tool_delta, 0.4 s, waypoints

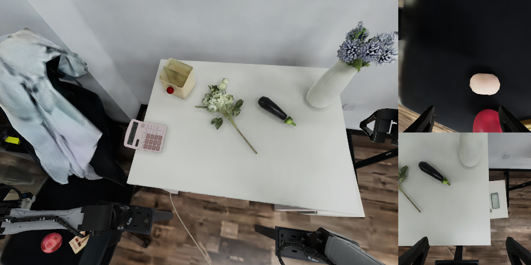R 382 403 171, 6 88 47, 99 1 -15, 93. L -833 923 -24, -18 98 1, 97 18 19, 77. Camera 716, -7 92 39, 100 7 0

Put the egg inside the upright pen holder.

R500500500 L493535569488503494495
